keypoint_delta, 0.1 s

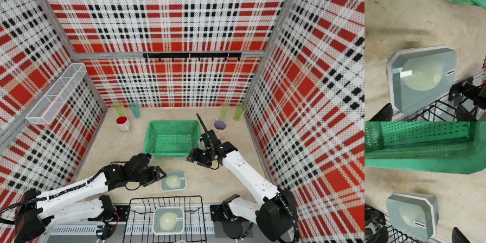R 51 717 337, -54 83 17, 83 55 -6, 68. L -121 748 262, 64 75 19, 75 -66 8, 70. Camera 866, -1 76 65, 100 1 0

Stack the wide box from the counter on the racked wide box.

R473517462474466478466491496 L500500500497503500503497500
